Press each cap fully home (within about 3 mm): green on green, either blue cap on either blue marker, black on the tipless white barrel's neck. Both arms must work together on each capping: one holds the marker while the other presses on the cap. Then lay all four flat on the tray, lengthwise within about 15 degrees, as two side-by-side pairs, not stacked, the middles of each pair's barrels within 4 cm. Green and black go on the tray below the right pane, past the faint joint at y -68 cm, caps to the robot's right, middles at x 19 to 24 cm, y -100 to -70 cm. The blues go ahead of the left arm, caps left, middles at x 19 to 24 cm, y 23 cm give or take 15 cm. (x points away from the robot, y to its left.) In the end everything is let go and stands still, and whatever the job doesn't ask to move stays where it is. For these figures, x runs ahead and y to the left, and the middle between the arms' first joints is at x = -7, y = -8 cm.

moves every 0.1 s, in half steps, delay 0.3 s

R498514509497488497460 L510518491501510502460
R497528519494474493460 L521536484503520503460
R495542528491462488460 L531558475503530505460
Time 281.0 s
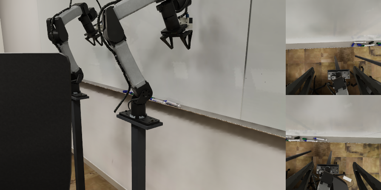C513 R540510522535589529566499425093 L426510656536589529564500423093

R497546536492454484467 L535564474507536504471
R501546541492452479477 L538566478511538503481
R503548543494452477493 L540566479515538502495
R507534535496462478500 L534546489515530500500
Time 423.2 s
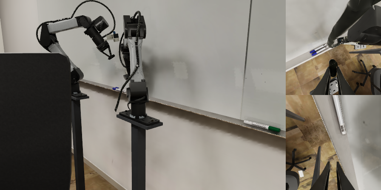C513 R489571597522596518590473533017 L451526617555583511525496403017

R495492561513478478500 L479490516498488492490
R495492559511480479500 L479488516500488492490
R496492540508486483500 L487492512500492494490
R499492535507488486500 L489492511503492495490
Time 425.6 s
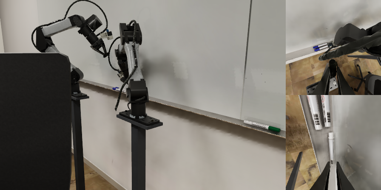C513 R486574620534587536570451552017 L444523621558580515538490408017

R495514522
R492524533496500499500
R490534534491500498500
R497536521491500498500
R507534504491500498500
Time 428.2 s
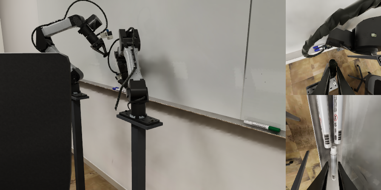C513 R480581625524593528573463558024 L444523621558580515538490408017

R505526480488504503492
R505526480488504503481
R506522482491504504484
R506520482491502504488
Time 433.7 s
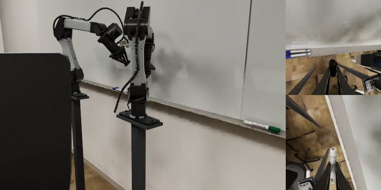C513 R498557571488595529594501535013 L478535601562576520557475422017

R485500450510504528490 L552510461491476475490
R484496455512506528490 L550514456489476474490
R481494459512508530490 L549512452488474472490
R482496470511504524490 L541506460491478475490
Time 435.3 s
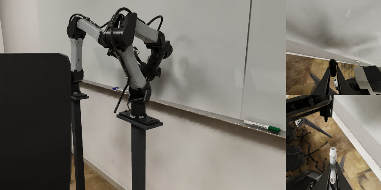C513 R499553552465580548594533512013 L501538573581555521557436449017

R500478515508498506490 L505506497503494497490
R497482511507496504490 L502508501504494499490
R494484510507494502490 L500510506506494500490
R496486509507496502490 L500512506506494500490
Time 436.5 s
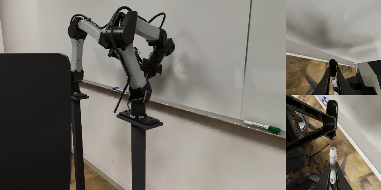C513 R500549555463577552593536513013 L503538571582551524556432452017

L499506502
L498504501
L498504501
L498504501
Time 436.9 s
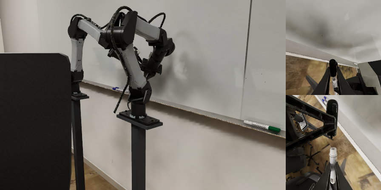C513 R500549555463577552592536514013 L503538571582552524556433452017

L500504500
L500504500
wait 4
R498504499499502502490 L498508494
R495506497500502506490 L499512490501502502490
R493508496498504509490 L498516486499504502490
R490510494497504511490 L500514484
R488512493495506512490 L499512482
R490512494496506509490 L502506483
R493508496496506509490 L502502483495504497490
R494502500498504509490 L504496482493504498490
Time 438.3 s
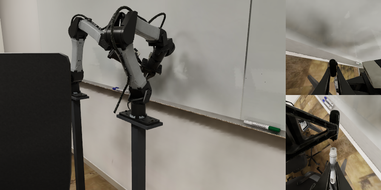C513 R499549555462576552592537513013 L503540570581553524557435450017

R494500502500504506490 L502496485493504496490
R496502499500504506490 L503496487493504498490
R496502499 L503496487493502498490
R496502499 L501496489495502497490
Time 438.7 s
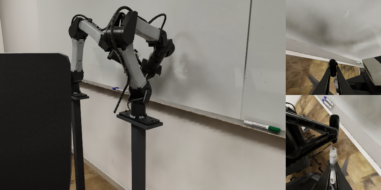C513 R499549554461576552591540511013 L503542569581553524557435449017

R496502499 L501496489496502499490
R496502499 L501496489495502497490
R498504499 L502496491
L502496493
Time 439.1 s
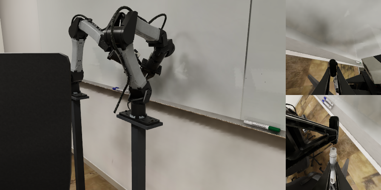C513 R499549554460576552591541510013 L503542568582553523557435449017

L501498496
hold
hold
hold
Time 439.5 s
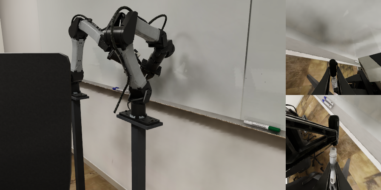C513 R498550554459575552590542509013 L503541567582552522556434450017

hold
hold
R502496501 L500498500
R503494505501500498490 L501496498
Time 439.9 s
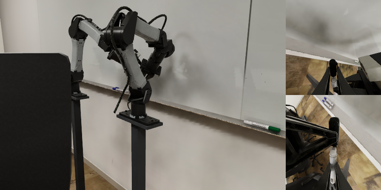C513 R498550554459575552590542510013 L503541567582552522555433450017

R504492507 L501494498
R506488509 L503492497498500499490
R506486509503498497490 L503492497
R507484511 L505490497
R510480514505498497490 L505488495
R510478516505498497490 L507484494
R510476516505498495490 L508484492497502497490
R510476516507498494490 L510482491
R510476516505498495490 L510484491
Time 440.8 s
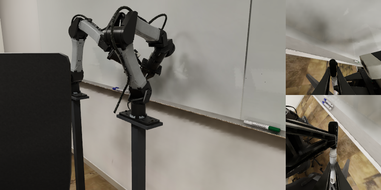C513 R499549555460575553590542510013 L503541567582552521555433451017

R512476515507498494490 L510484491
R510478516507498494490 L508484492
R510480516507498494490 L508488490
R510484514505498495490 L506492492
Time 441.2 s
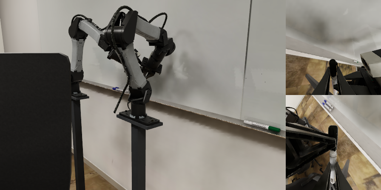C513 R499548556460575553590541510013 L503540566583552521555432451017

R509486512505498495490 L507492494
R509488510505498495490 L505492495
R509488510505498495490 L503494495
R507490511505500495490 L503496495
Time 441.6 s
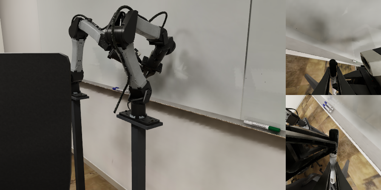C513 R500546556460574554591541510013 L504539566583552520554432451017

R506494509 L503498495
R506496507 L502500493
R508496506 L500500494
R506496507 L500502494
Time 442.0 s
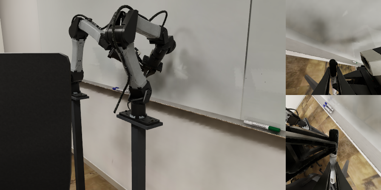C513 R500545557460574554591541511013 L504538566583551522555432451017

R503496505 L500502494
R503498505 L500502494
R505498505 L500502494
R503498503 L500502494
R503498503 L498502494
R503498503 L498502492
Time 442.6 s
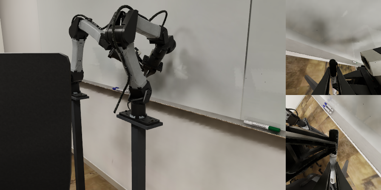C513 R501545557461574554591540511013 L505538566583551522554432451017

L498502494
L498502494
L498502494
L498502494
L498502494
R508480521514498496490 L490518470494512508490
R515462540527496491490 L483536444491522513490
R519442555538494488490 L473550422487530520490
R524424566549492483490 L462564404486538524490
R521434565546492486490 L460570405491540527490
R519442563542492487490 L456576404496542530490
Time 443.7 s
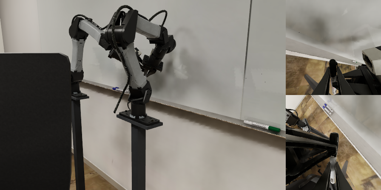C513 R501545558462574555591539511013 L505539566583551521554432451017

R518446561541492489490 L454582405498544532490
R518450559539492490490 L452586403500546533490
R518442561543492489490 L455578406494542531490
R521434563546492486490 L457570408489538528490
R524424566550492485490 L460560411481534524490
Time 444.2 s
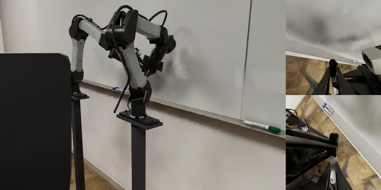C513 R501545558462575555591539511013 L505539566583551521554433450017

R526414568555492481490 L465550414475530521490
R527404570559492480490 L467540416470528518490
R527396571560492478490 L472532418467526515490
R522418558547494483490 L477524438474520513490
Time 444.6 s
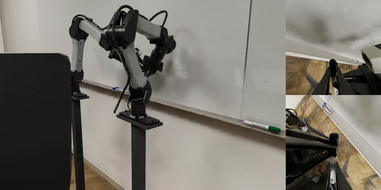C513 R501546558462575554591539510013 L505539565583551521554433449017

R517440547536494488490 L484518455482516509490
R513452540531494492490 L486516464487514507490
R509464533523496494490 L488514470491512506490
R505472528519496495490 L489512476495510505490
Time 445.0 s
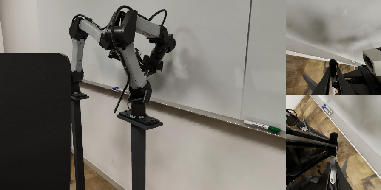C513 R502545557463575555592538510013 L505538565584551520554430453017

R504480522516496498490 L489510482497508505490
R506480521514496498490 L489510482495508505490
R503484518512496499490 L490508486497506505490
R500488515508496500490 L491508490499506504490
R499494511506496500490 L492506494501504504490
R498498507502498501490 L493504496503504503490
R497502503501498504490 L494502500505502503490
R496504501499498504490 L494502502
R496504501 L494502502
R496504501 L494502502
R496504501 L494502502
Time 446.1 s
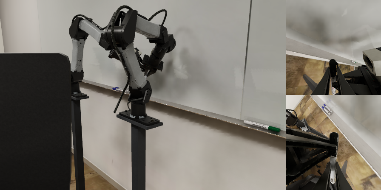C513 R502545557463575555592538510013 L505538566584551520554430453017

R496504501 L494502502
R496504501 L494502502
R496504501 L494502502
R496504501 L494502502
R496504501 L494502502
R498502501501498502490 L498500501501500502520
R501500502500498500490 L500500500498500501520
L500500500498500501516
R489506490495498505490 L502494514504494499500
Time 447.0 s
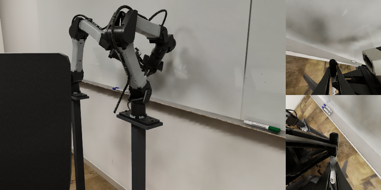C513 R502545557463575555592538510013 L505538566584551520554431452017

R487504489493498506490 L491488513503494497500
R487504489493498506490 L482482511503494497500
R491512482488504509490 L467474507504494499500
R496520476483512515490 L453466504504494499500
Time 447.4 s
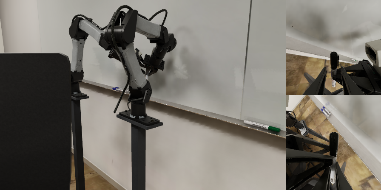C513 R503544559466574558593535511013 L505539564584552517553431452036

R503530466476522519490 L461464510503494497500
R508540459469530525490 L476464519501492496500
R510550446462536529490 L490470534502486493500
R509562433454540531490 L497472542504484493500
R507568424451542534490 L498472546506484492500
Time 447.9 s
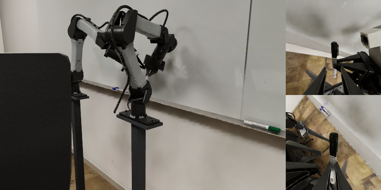C513 R505545558466575557592538505013 L500538559583554513552431449036

R505570418449542532490 L498472546506484492500
R504566414449542532490 L499474542507484494500
R504564412449542532490 L500482537507486494500
R504560412451544534490 L501492529507488496500
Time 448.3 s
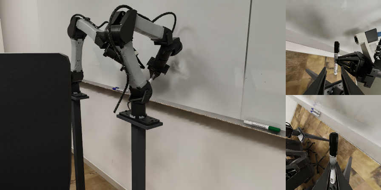C513 R510549554470578555587546483013 L499538558583554512552431450036

R502558413451544534490 L503498518506492498500
R500552413453544533490 L501500510
R500548413455544535490
R502546413457544534490
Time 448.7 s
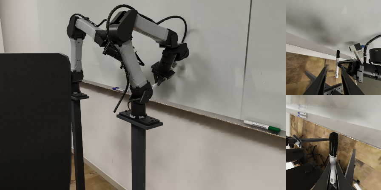C513 R516555546473582550575550457013 L498535562584552517553431451036

R500542413458544536490
R500536415459544534490 L501500496
R503530418461546533490 L501500496
R510524421464546530490
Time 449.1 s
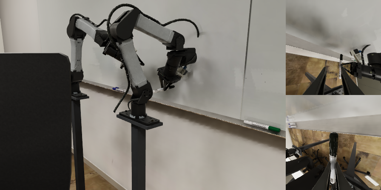C513 R524559538477586545557549434013 L498535563584551519554431451036

R517520423468548529490
R523518424470548529490
R526516425472548526490
R531514428475548523490
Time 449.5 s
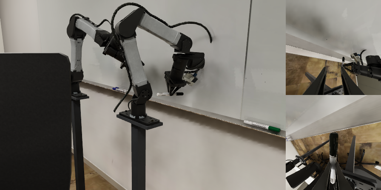C513 R531563529480589540533545417013 L498535563583551520554431451036

R535514431476546521490
R517512446480536520490
R520512449482534517490
R523512446483536515490
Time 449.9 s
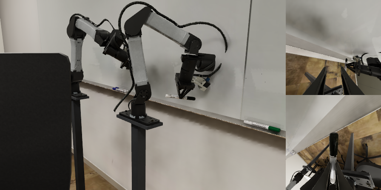C513 R542565519486592538508539408013 L499534563584551519554431452036

R523512446485534514490
R531514444487534514490
R533514446489534511490
R534514448489534511490
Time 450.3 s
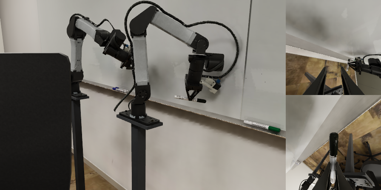C513 R552565513494593536491535407013 L499534563584551519554431452036

R535514445490534509490
R539514444490534509490
R537516443490534509490
R539518442492534508490
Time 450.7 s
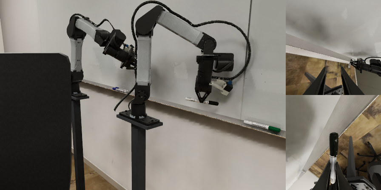C513 R562566507501594535477534409013 L499534563584551519554431452036

R538520440492534508490
R538520440492532508490
R540520440491532506490
R540520440493532504490
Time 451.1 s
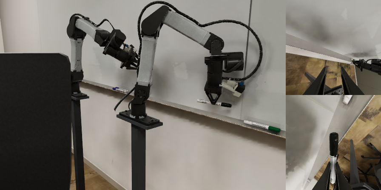C513 R575566498512594532463534414013 L499534563584551519554431452036

R536518441493532504490
R537520436493532504490
R539520436493532504490
R530520442493528506490
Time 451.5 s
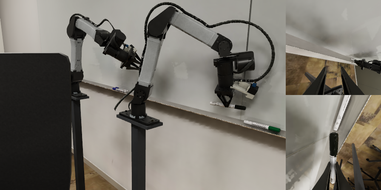C513 R586566490521593529452536420013 L499534563584551519554431452036

R528522443495528505490
R521524447495526505490
R520526449496524507490
R502526462494518510490
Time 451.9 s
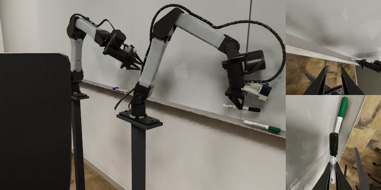C513 R597566482530592524444538426013 L499535563584552519554431452036

R498528468495516512490
R494530470495516514490
R496532470495516514490
R492534471495514514490
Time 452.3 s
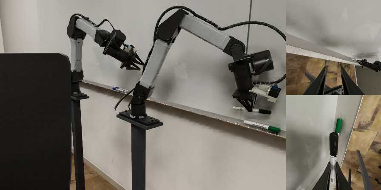C513 R603567476536591521439540431013 L499535563584552519554431452036

R488532472495514514490
R488532476497512513490
R488534478498510515490
R487536481498510515490
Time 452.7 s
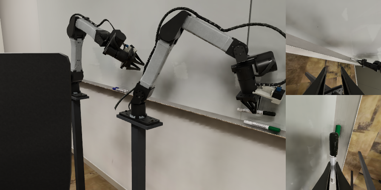C513 R607568474538591519437541434013 L499535563584552519554431452036

R483536484498508515490
R478532487496508516490
R476528488496508516490
R476526488496506516490
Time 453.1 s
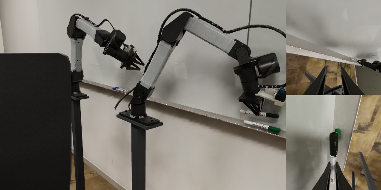C513 R609569472539590519435541436013 L499535563584552519554431452036

R474526488496506516490
R474526488496506516490
R473526491496506516490
R473524493498504515490
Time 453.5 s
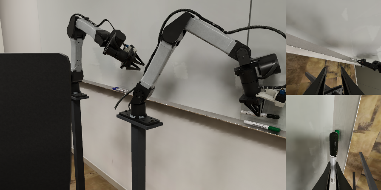C513 R609570472539590518435541436013 L499535563584552519554431452036

R476520496499504513490
R481514499501502510490
R487510499502502506490
R492506502
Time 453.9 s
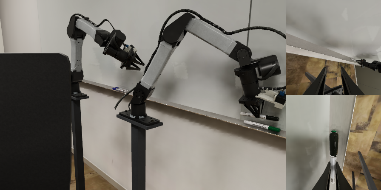C513 R609571471537592516433538437013 L499535563584552519554431452036

R496504501
R497504503
R497504503
hold
